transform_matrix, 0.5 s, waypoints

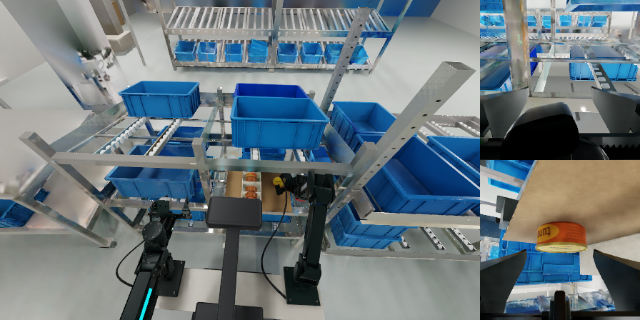R 516 -259 3, 68 38 -63, -49 87 0, 83. L 245 255 259, 100 -3 -9, 3 100 -1, 84. Camera -113 -30 951, 65 3 -76, 5 -100 0
right matrix: -0.548 -0.489 0.678 0.516 -0.311 0.872 0.378 -0.259 -0.776 -0.004 -0.630 0.003; gripper: 0.083
left matrix: -0.090 0.033 0.995 0.245 -0.006 0.999 -0.033 0.255 -0.996 -0.009 -0.090 0.259; gripper: 0.084

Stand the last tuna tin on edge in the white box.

right matrix: -0.548 -0.492 0.676 0.524 -0.313 0.870 0.380 -0.253 -0.776 -0.003 -0.631 -0.016; gripper: 0.084
left matrix: -0.089 0.033 0.995 0.245 -0.006 0.999 -0.033 0.255 -0.996 -0.009 -0.089 0.259
